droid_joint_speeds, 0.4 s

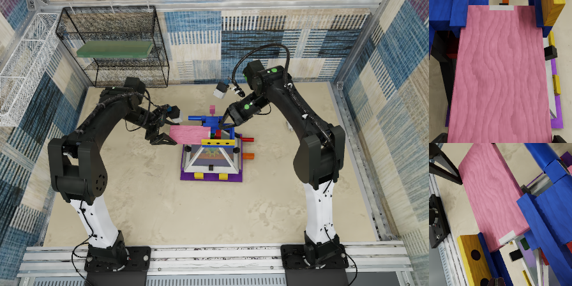R joints 21 123 120 -78 -49 -22, 370 -28 211, -19 74 -65, 65 -40 -65, 0. L joints -8 111 94 -65 45 82, 372 133 169, -2 -71 -70, -100 5 -2, 70. Camera -102 -11 898, 51 1 -86, -1 -100 -2

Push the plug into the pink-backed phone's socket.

[0.00, 0.00, 0.00, 0.00, 0.00, 0.00, 1.00, -0.14, 0.00, -0.02, 0.15, -0.02, -0.19, 0.70]
